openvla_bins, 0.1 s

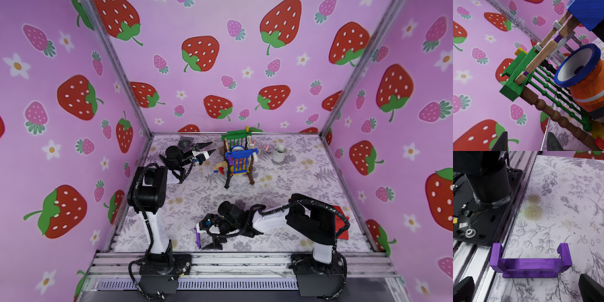R -96 356 771, -84 47 27, -22 -74 63, 94. L -72 -19 878, 89 -41 20, 35 89 29, 34. Camera 882, -1 -64 -77

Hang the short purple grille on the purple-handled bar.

125 129 129 128 128 128 255 128 128 128 128 128 128 93
